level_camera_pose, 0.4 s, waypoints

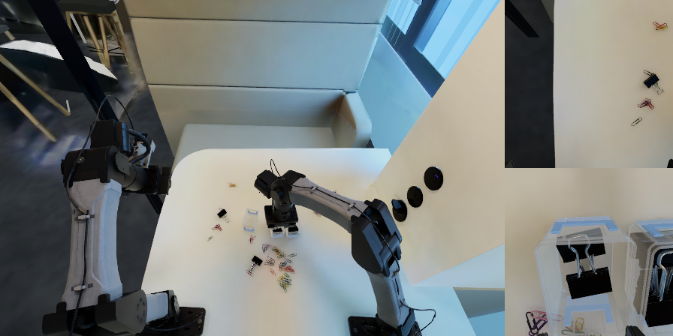R 97 777 373, 0 100 -1, 100 0 9, 45. L -267 531 376, 2 88 47, 100 -1 -2, 92. Camera 846, 1 78 63, 100 -1 0
R524694343500600499600500509045 L433633344502588547600499498092

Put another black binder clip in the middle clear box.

R522688344500600500600500509045
